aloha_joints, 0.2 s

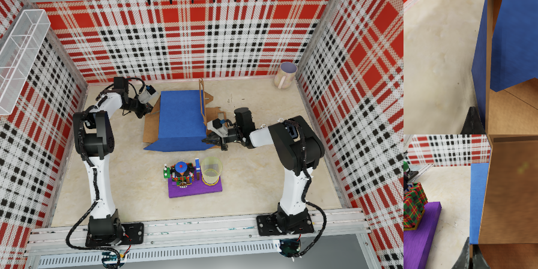R joints 18 114 51 25 -67 -35, 332 -34 91, 0 97 -25, 100 -1 -2, 2. L joints 0 141 111 -38 38 51, 545 203 37, 30 -61 -73, -87 -49 6, 0. Camera -111 3 874, 51 -3 -86, -6 -100 0
[0.004, 2.459, 1.937, -0.666, 0.664, 0.893, 0.00, 0.318, 1.995, 0.886, 0.433, -1.169, -0.612, 0.03]

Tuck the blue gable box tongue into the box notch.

[-0.053, 2.332, 1.749, -0.509, 0.612, 0.832, 0.00, 0.321, 1.994, 0.885, 0.437, -1.163, -0.609, 0.00]
